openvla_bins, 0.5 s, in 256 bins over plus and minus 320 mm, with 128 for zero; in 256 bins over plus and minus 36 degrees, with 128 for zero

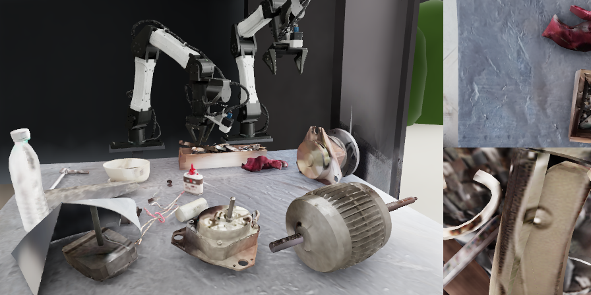R -71 -25 1225, -2 96 26, -38 24 -89, 50. L 223 -261 1218, 11 98 -18, -96 6 -26, 94. Camera 369, 0 -97 -26

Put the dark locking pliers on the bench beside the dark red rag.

128 128 128 128 128 128 133 128 128 128 128 128 128 255
